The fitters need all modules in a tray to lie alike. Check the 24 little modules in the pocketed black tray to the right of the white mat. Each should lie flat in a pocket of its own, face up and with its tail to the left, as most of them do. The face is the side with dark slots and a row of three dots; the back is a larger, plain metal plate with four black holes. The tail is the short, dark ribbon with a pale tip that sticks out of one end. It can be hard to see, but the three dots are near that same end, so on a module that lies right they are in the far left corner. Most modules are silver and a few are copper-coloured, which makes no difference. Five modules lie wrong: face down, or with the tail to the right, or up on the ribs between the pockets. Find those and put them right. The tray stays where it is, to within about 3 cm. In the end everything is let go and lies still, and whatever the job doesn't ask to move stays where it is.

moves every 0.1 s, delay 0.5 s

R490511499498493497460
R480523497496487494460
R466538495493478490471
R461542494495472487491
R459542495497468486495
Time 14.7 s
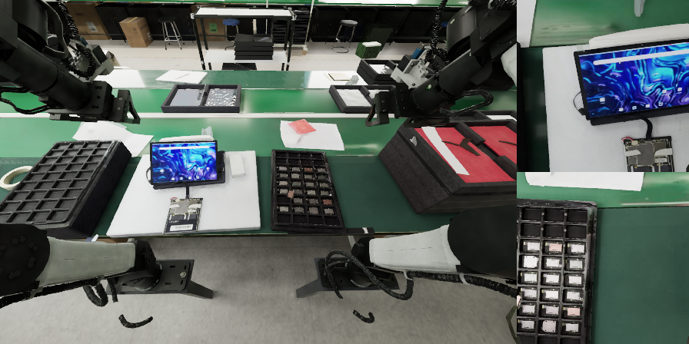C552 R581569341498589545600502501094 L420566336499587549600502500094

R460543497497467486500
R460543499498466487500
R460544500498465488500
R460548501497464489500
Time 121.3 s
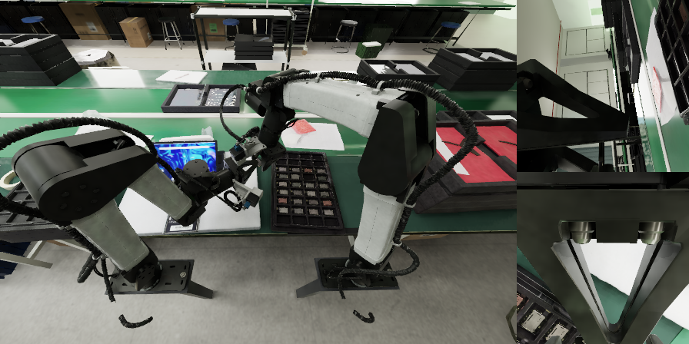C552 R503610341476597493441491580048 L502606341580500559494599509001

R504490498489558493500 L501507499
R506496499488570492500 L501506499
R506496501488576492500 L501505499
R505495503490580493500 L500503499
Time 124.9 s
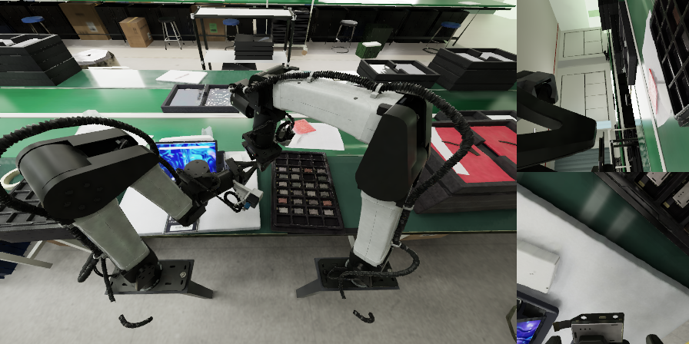C552 R503607339491600502559507420048 L503607341581501559493599507001

R503494505505501499500
R502497503503501500500
hold
hold
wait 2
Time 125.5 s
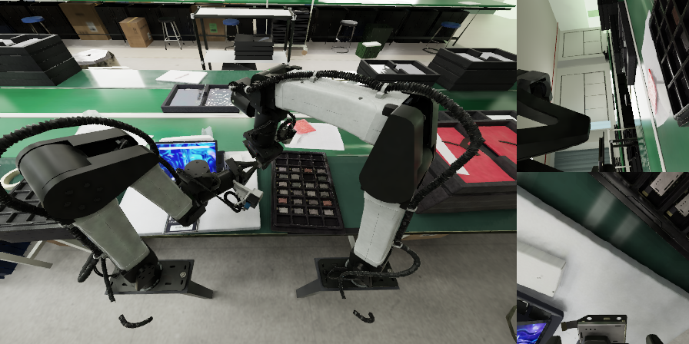C552 R504606341492599507559511420048 L503607341581501559493599507001

R498500500500499500500
R496503499499497499500
R496507500499497499500
R496510500498497498500
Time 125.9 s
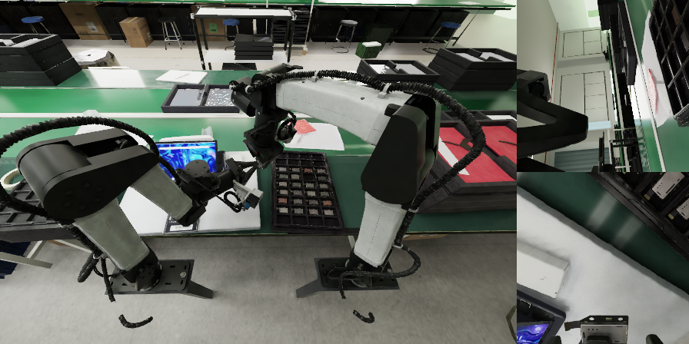C552 R504606341492599508559512420048 L503607341581501559493599507001

R497512501497498497500
R498514501497498497500
R498514501497498497500
R498514501497498497500
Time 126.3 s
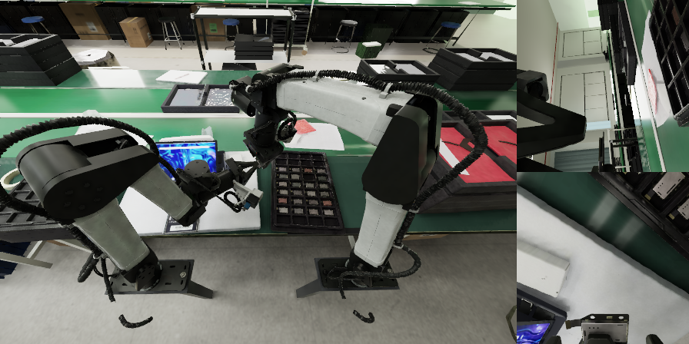C552 R504606341492599509559512420048 L503607341581501559493599507001

R498514501497498497500
R498514501497498497500
R498512501497498497500
R498508500498498498500
R498502500
R499498500
R499498501
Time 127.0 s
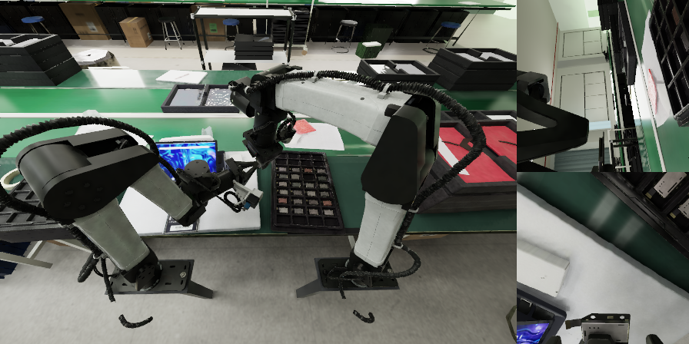C552 R504607341492599508559511420048 L503607341581501559493599507001

R499498501
R499497501
R499498501
R499498501
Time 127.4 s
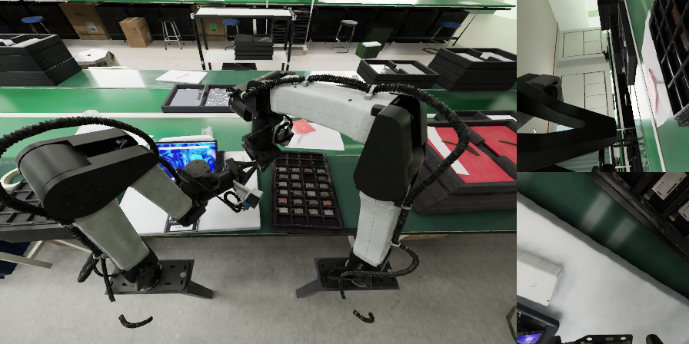C552 R503610341495600506560508420048 L503607341581501559493599507001

R499498501
R499497501
R499498501
R499497501
R499497501
R499497501
R499498501
R499497501
R499497501
R499498501
R499498501
R499498501
R499498501500500500476
R499498501500500500476
R500498500500500500487
R500498500500500500495
R500498500500500500495
R500498500500500500495
R500498500500500500505 L500500499499500500522
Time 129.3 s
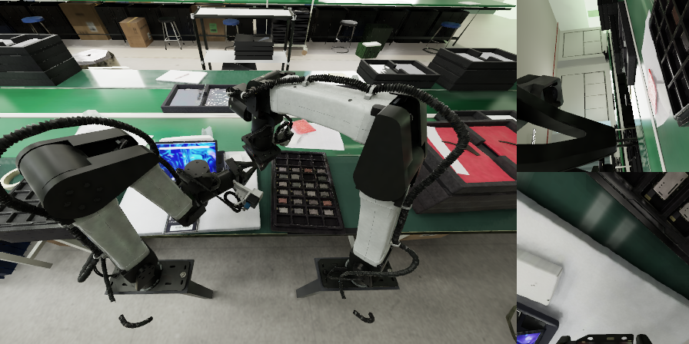C552 R503610341495600506560508421034 L503607341581501559493599507001

R500498500 L500500499499500500522
L500499500500500500515
hold
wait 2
R507500502
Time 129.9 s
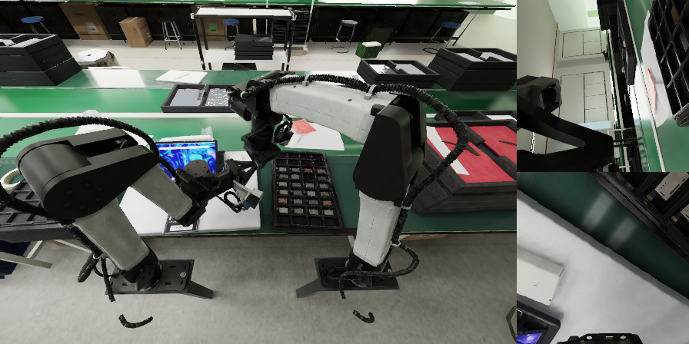C552 R503610341494600507560509421028 L503608341581502559493599507014

R512500506
R524503511501496499500
R535507514503492499500
R550515514508481496500
R557516514514471496500
R559513518520462496500
R559512524525457495500 L500498500
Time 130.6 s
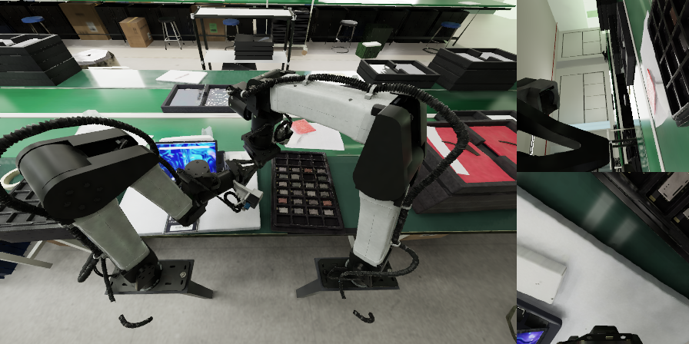C552 R503609342494600507562509422028 L503608341581502559493599507022

R558516527526454492500 L500498500
R557518528526453490500 L500498500
R547514529524459490500 L499498500
R538509530523465491500 L499498500
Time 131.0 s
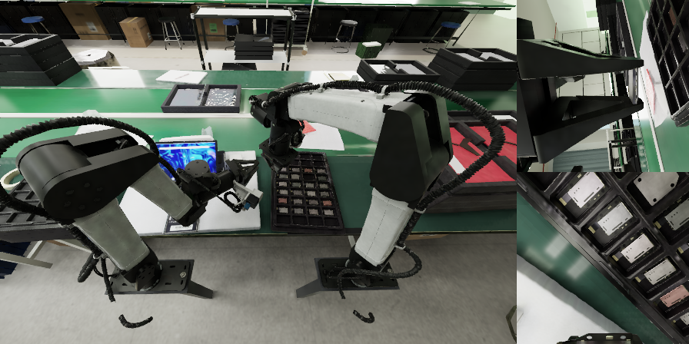C552 R520618343500600506574504433028 L503608341581502559492599507022

R522501527520475495500 L500498500
R513497523516483497500
R507494519513491500500
R506495516511495501500
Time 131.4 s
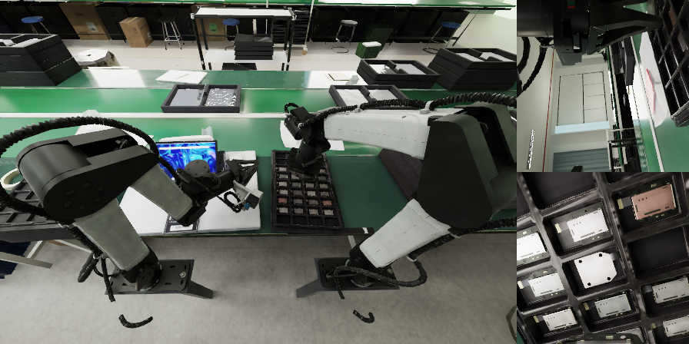C552 R541627344502598519595504468028 L503608341581502559492599507022

R506496511509498501500
R505496509508499502500
R503495508507500502500
R503495507507501502500
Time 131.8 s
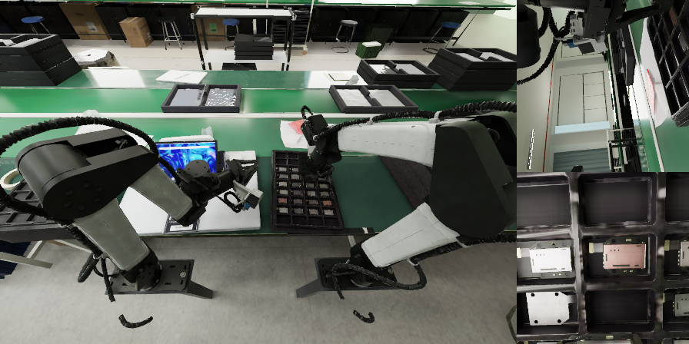C552 R548631349501596529600501493028 L503608341581502559492599507022

R503495506507501502500
R503495506507501502500
R503495506506501502500
R503494506507501503500
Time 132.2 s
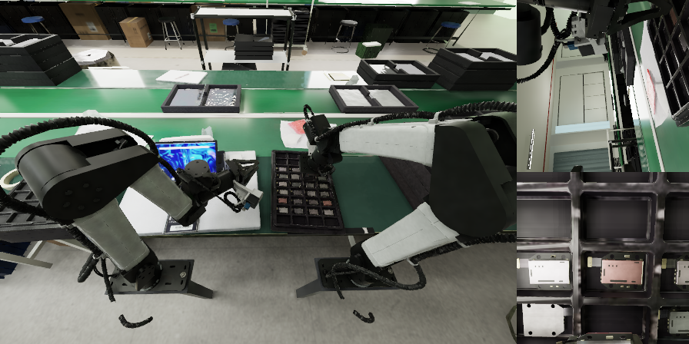C552 R549632350501595532600500497028 L503608341581502559492599507022

R502494506507501503500
R502494506506502503500
R502493506506502503500
R502493506506502503500
